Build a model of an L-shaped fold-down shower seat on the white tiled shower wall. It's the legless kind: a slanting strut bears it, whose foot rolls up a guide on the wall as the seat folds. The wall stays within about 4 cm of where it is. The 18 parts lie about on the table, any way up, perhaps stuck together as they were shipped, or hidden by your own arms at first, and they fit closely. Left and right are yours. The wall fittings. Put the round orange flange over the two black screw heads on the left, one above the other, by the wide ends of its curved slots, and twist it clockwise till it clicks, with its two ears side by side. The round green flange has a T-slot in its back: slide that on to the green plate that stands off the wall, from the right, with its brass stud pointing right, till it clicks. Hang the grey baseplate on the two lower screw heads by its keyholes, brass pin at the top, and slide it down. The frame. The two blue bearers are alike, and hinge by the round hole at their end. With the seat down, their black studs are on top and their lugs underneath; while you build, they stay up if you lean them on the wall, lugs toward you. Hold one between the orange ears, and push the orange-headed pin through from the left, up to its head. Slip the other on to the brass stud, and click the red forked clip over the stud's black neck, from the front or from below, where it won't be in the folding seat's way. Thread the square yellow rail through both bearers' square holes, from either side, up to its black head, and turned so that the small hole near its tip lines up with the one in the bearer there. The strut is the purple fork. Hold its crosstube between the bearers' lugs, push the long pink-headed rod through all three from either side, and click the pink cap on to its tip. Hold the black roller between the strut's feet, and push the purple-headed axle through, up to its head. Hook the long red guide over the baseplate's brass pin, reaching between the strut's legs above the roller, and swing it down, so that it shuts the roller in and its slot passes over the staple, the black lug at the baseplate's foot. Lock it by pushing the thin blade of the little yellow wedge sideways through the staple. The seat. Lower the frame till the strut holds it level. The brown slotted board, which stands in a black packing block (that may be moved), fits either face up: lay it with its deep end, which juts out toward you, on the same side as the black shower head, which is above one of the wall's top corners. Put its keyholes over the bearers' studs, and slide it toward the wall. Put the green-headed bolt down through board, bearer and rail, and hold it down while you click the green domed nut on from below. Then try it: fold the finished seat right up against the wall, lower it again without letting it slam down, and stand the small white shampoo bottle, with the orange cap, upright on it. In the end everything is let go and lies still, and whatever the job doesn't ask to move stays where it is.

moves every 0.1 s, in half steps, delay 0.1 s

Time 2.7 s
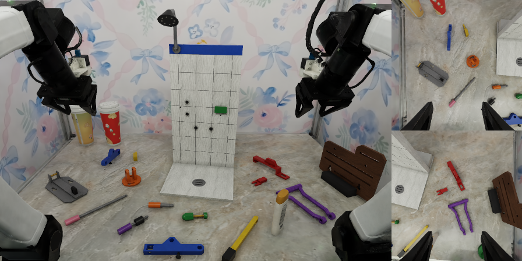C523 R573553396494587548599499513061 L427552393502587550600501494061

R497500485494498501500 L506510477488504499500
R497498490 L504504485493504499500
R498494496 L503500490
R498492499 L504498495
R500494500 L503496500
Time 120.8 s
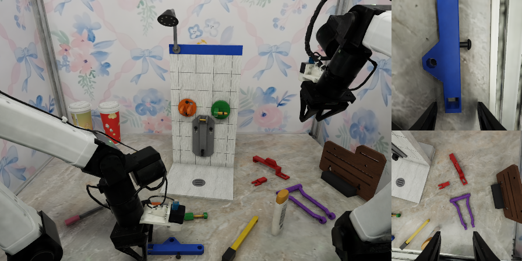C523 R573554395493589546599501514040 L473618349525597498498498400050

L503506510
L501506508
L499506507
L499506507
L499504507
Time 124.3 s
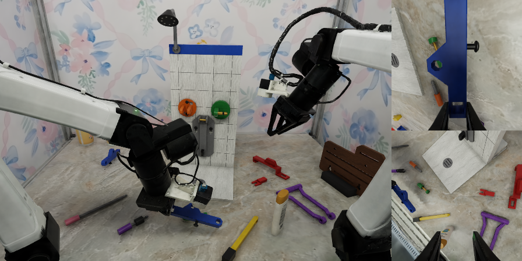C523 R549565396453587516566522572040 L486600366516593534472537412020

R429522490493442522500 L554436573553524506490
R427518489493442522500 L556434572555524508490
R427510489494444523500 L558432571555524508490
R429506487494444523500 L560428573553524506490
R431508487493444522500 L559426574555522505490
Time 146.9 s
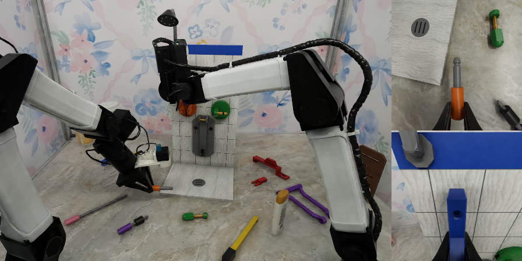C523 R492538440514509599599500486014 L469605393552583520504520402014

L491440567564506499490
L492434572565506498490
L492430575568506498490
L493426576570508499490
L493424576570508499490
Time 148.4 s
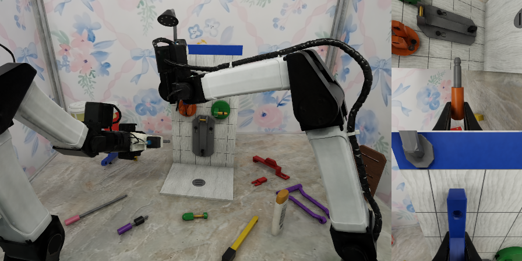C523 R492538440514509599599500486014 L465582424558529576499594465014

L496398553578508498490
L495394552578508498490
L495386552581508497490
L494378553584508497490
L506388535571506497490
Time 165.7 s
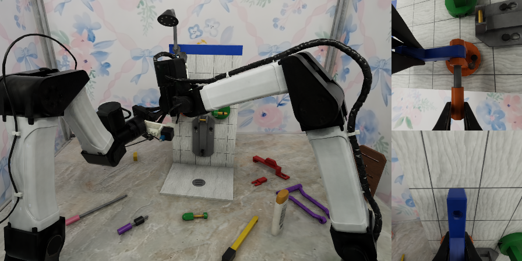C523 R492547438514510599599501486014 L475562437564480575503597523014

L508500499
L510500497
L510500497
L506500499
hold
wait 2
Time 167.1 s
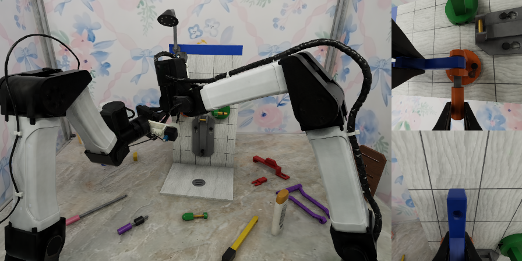C523 R492546439514510599599501486014 L479562437565480573503597523014

L520504478500514503490
L512504484500510503490
L507504488499506502490
L503502490500504500490
L498502493500502500490
L494502498500500500490
L490502500500496500490
L486500502
L487500500
L488502499
L491502498
L491502498
L491500498
L491502498
L494500498
L494502498
L494502498
L494502498
L495502496
L495502496
R503500505494500501490 L497502498
R504500511489500501490 L497502498
R504502514484500500490 L497502498
R507502513482502504490 L497502498
R510502510488502506528 L497502498
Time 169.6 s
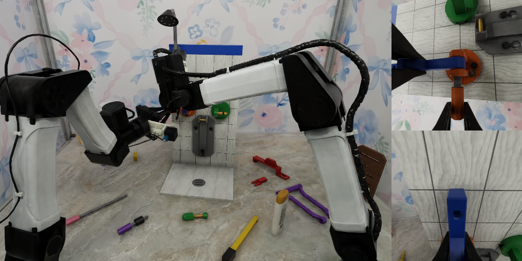C523 R492547440513516598599498487014 L478562437565480573503597523014

R509500507493502505528
R509502505498502503521
R512508504
R513506506
R513506506
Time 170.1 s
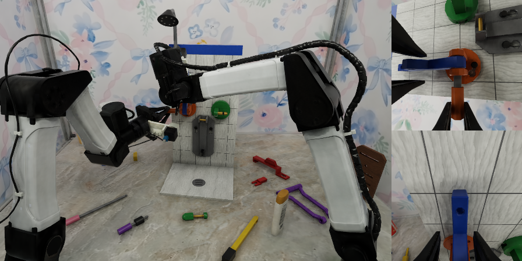C523 R491546440512519597599501488041 L478562437564480574503597523014

R513506506
R510504503
R506502502
R506502502
R506500502
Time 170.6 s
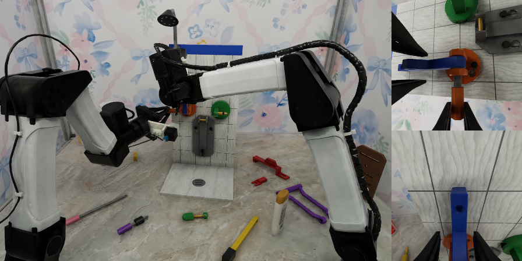C523 R491547440512520597599500487041 L478562437564480574503597523014

R506500502
R506500502
R504500501
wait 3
R498500483
R493500469
R492500461
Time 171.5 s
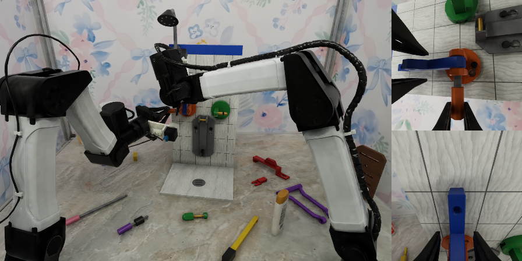C523 R492547440514520597599500486041 L478562437564480574503597523014

R494496462
R494488462
R499484466
R500482467
R500484467
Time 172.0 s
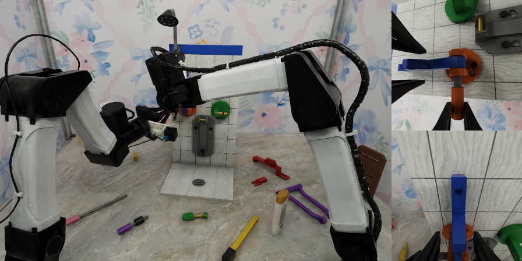C523 R491548436514520597599499486041 L478562437564480574503597523014

R499486466
R499490466
R499490472
R500488477
R501488483
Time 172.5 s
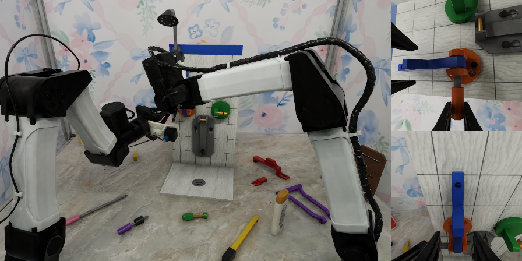C523 R491548432514520597599499486041 L478562437564480574503597523014

R501488486
R501488486
R501488486
R500488487
R501492493
hold
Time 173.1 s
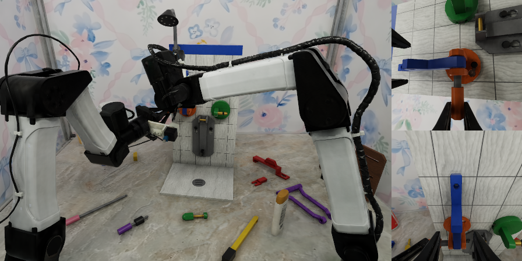C523 R491546430514519597599500486041 L478562437564480574503597523014

hold
R499504502
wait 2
L508500499
L517500498
L544502483499510502490
L569504470500520503490
L564504474499518502490
L572506463499528504490
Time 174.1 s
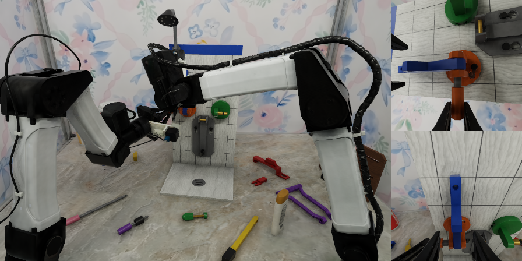C523 R491546430514519597599500486041 L479562436564480574503597524014

L585508450499538507490
L584508451499538507490
L584506451499536507490
L568506462499528504490
L556504470499522504490
L549504477499518504490
L549504477499518504490
L542502482499514502490
L537502486499512502490
L531502489499510502490
L529500492499506502490
L524500496499504502490
L518500499500502500490
L517500501498500499490
L517500501
L518500499
L518500499
L518500499
L518500499
L517500501
L517500501
L517500501
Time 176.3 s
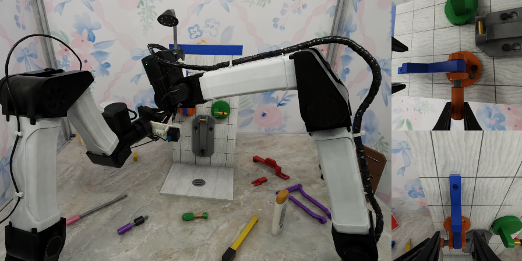C523 R491546430514519597599500486041 L479562436563480575503597524014

L517500501
L516500500
L516500500
L514500501
L530502488500512503490
L544504476499522504490
L556506465501530506490
L566508458501536506490
L569508455501536506490
L576508448499540507490
L583510443501544508490
L587510438501548508490
L591510436501550508490
L589510435501550508490
L594510432501552508490
L598512427500554510490
L603512423501558511490
L605512422501558511490
L605512422501558511490
L605512422501558511490
L605512422501558511490
L605512422501558511490
L605512422501558511490
L605512422501558511490
L605512422501558511490
L605512422501558511490
L605512422501558511490
L605512422501558511490
L601502424504558508490
L599490425508556506490
L599492425508556506490
L599492425508556506490
L599492425508556506490
L599492425508556506490
L599492425508556506490
L599492425508556506490
L599492425508556506490
L599492425508556506490
L599492425508556506490
L599492425508556506490
L601498427509554507490
L601504427512554507490
L602510428514554508490
L602514428517552508490
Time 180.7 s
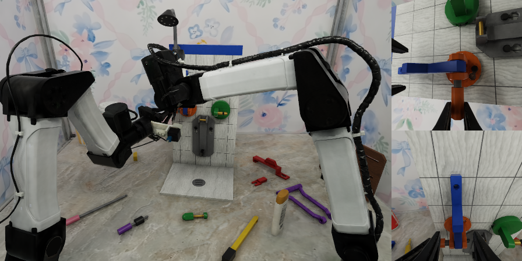C523 R491546430514519597599500486041 L480562436563478575504597525014

L602514428513552510490
L601516429518552509490
L603518431523552510490
L604516432523552513490
L604516432518552516490
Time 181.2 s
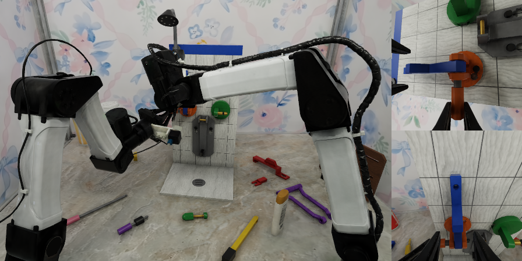C523 R491546430514519597599500486041 L480562436562470573505594534014

L604516432512552517490
L604518432509552517490
L604518432509552517490
L604518432509552517490
L604518432509552517490
L604518432509552517490
L604518432509552517490
L580514446503542515490
L563510458500534513490
L552508467499528512490
L552508467499528512490
L541506474495522509490
L533504478495518509490
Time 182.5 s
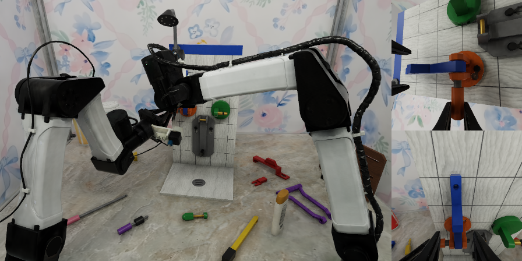C523 R491546430514519597599500486041 L480562436562470573505594534014

L526504483494516508490
L521502486495514506490
L517502488495512506490
L512500491496508505490
L508500493496506505490
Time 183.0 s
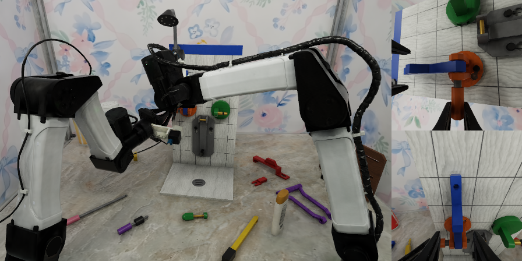C523 R491546430514519597599500486041 L480562436562473573504595531014

L502500497496504505490
L500500497
hold
hold
L502500497499504502521
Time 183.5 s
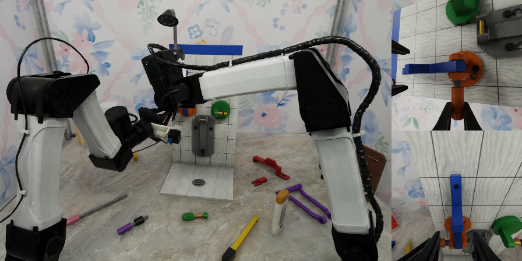C523 R491546430514519597599500486041 L480562436563474574504595530014

L502500497499504502521
L502498497499504502516
L497494500
L497490500
L497494500
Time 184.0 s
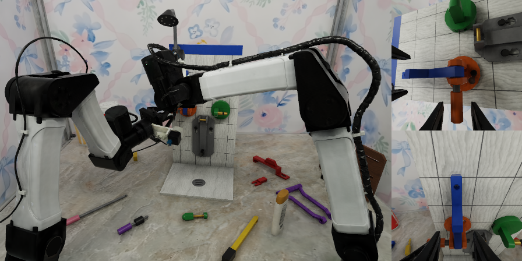C523 R491546430514519597599500486041 L481563435566476571503596529033

L498496503
L498498503
L498498503
L498498503
L498498503
L498498503
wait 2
L476502491
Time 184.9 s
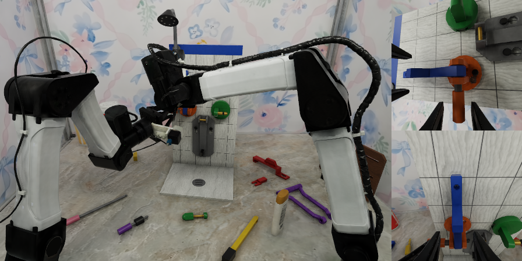C523 R491546430514519597599500486041 L481563435565476572503596529033

L451508482502498501500
L449506488499512504467
L460496496499530507467
L481486505500546510487
L494488508497556513500
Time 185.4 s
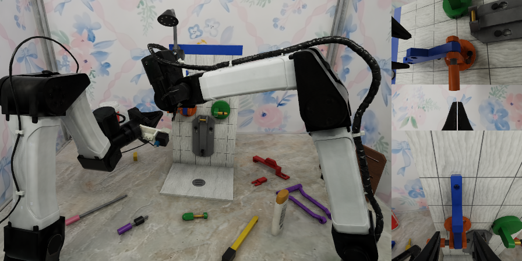C523 R491546430514519597599500486041 L471562436569477569502595530000

L501504508489560517500
L502528507482562519500
L516540500478550516500
L527544491479536511500
L534540486481524505500
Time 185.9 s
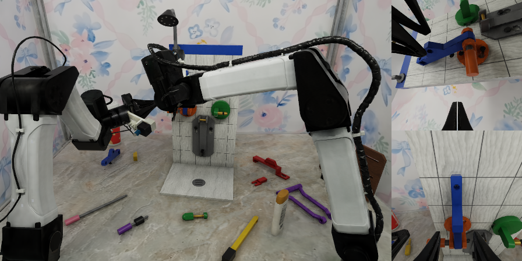C523 R491546430514519597599500486041 L469558439586482547503595531000

L525534494485516503500
L525528497486512502500
L526526500486508502500
L527524501489506501500
L526522503489506501500
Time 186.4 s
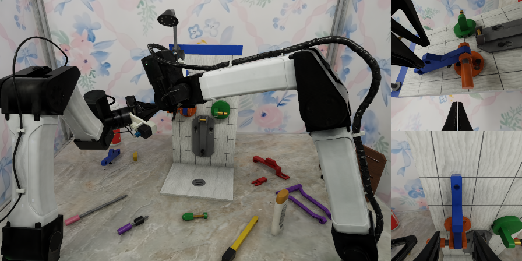C523 R491546430514519597599500486041 L473559437589484543503596528000

L518520504492504501500
L509520507492502501500
L505518509492500501500
L505518509492500501500
L505518509492500501500
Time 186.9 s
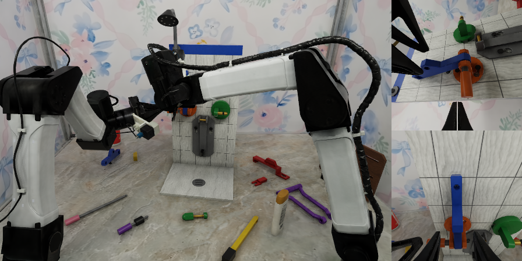C523 R491546430514519597599500486041 L474560436589485542504596527000

L507516508494500501500
L505516507
L503512505
L502508504
hold
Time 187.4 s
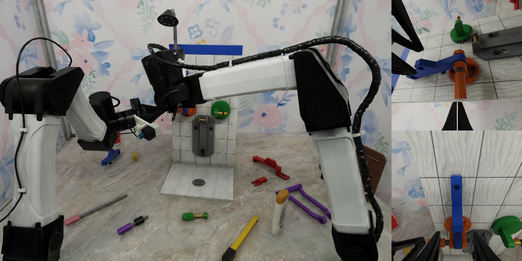C523 R491546430514519597599500486041 L475562437589486543504597524000

hold
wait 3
L502502504498498499500
L504502508
L506502505
L509500502
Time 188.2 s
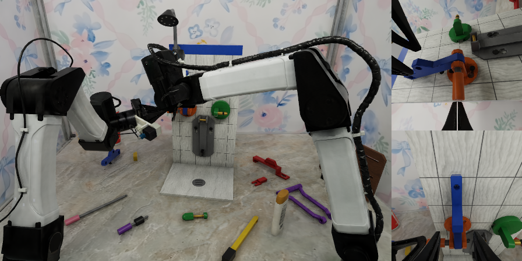C523 R491546430514519597599500486041 L476562438589486543504597524000

L514500496500502500500
L517502491500504500500
L524502486499510502500
L530502481500512503500
L530502481500512503500
